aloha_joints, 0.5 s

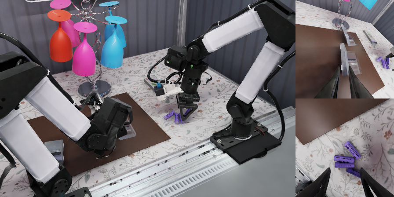R joints 27 72 35 -45 -6 -37, 174 -197 34, 7 16 -98, 90 -43 0, 67. L joints -74 74 13 23 -43 -49, 186 77 68, 82 -36 -45, -23 -92 31, 19. Camera -498 322 621, 74 -42 -54, -49 -87 0
[-1.292, 1.295, 0.221, 0.396, -0.752, -0.851, 0.21, 0.466, 1.265, 0.613, -0.783, -0.099, -0.642, 0.73]

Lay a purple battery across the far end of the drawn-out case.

[-1.292, 1.295, 0.221, 0.396, -0.752, -0.851, 0.21, 0.473, 1.288, 0.580, -0.735, -0.091, -0.627, 0.72]
